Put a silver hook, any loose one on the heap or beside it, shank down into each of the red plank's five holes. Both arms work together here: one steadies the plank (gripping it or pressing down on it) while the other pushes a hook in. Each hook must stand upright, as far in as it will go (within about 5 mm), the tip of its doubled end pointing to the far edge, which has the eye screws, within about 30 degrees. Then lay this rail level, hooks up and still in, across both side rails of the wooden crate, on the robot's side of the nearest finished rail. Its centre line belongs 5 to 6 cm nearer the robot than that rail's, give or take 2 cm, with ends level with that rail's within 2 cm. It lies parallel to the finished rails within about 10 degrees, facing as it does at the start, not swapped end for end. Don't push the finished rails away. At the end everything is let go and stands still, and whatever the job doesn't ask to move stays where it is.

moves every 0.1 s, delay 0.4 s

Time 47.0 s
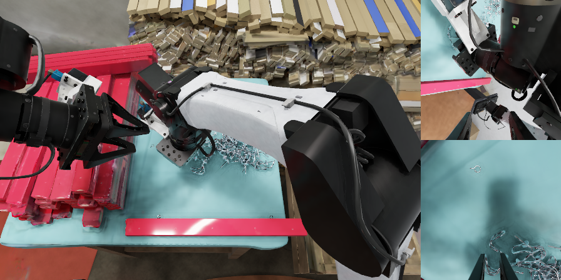C561 R483633315489599509557499582019 L471584299571568520560427533043

hold
hold
hold
hold
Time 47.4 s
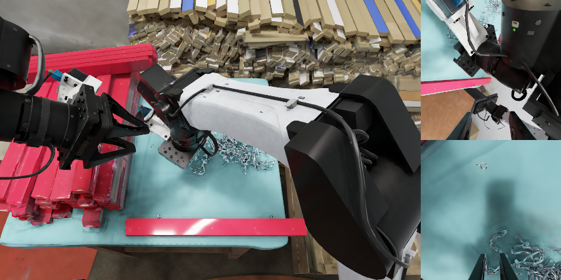C561 R483633315488599509553499584019 L471584299571568520560427533043

hold
hold
hold
hold
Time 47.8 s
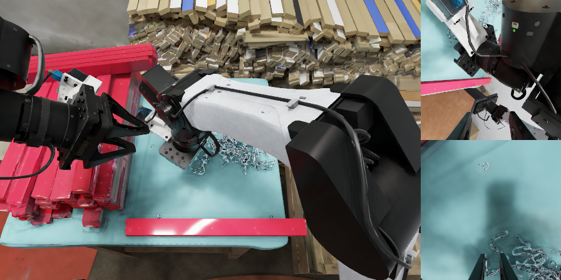C561 R483633315486599508553500585019 L471584299571568520560427533043

R501501501500503500500
R502501502499505500500
R503502505499511500490
R504503507498516499490
R504504509498520499486
R504506511498523498491
R503507511498522498500
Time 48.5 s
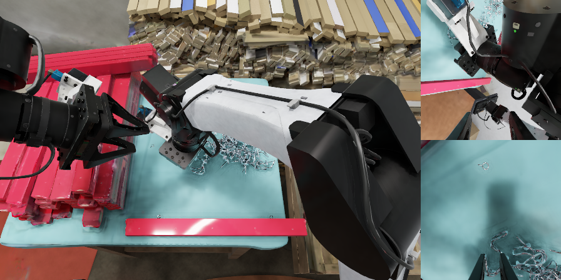C561 R483633315486599508555501583015 L471584299571568520560427533043

R503510511497520497500
R504516507497515496500
R505521504497511496500
R505523502497507496500
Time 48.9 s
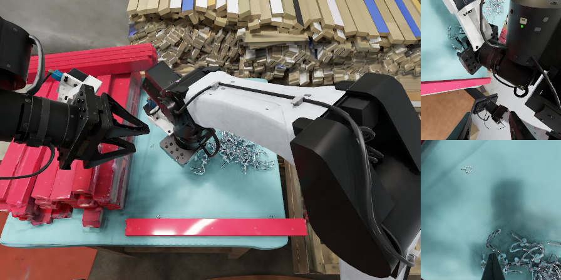C561 R483632317485598510569503572000 L471584299571568520560427533043

R504526502498505496500
R504529502498504496500
R504530500498503496500
R504527500498502496500
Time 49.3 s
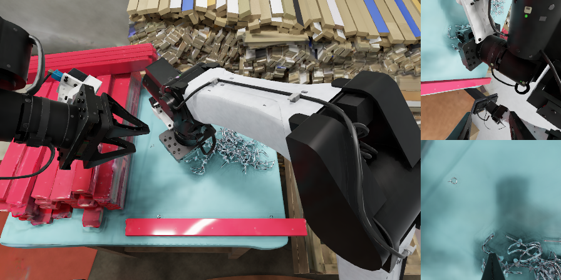C561 R483633318486599510576504564000 L471584299571568520560427533043

R504523501498502496500
R504520501498502496500
R504518500498502496500
R504517500498502496500
